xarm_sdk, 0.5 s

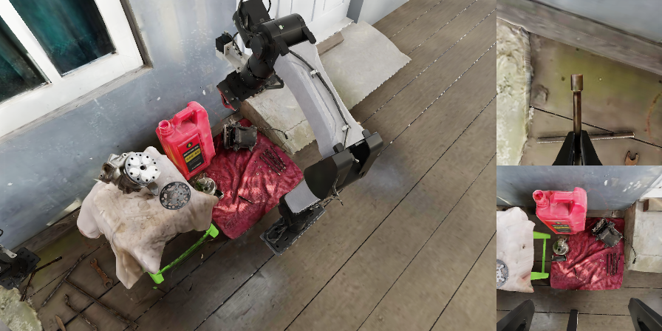R 279 -337 528, 50 3 -87, 3 -100 -1, 92. L 480 405 114, 37 12 -92, 29 -96 -1, 7. Camera -120 -17 1014, 39 -34 -85, -66 -75 -1
right.set_servo_cartesian([279.3, -336.5, 527.6, -179.3, -29.8, 1.6])
right.set_gripper_position(850)
left.set_servo_cartesian([480.0, 404.7, 113.7, -179.5, -23.2, 16.9])
left.set_gripper_position(68)

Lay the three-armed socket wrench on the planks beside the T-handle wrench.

right.set_servo_cartesian([279.3, -336.4, 527.7, -179.3, -29.9, 1.6])
left.set_servo_cartesian([511.1, 422.3, 73.5, -179.9, -28.3, 19.8])
left.set_gripper_position(0)
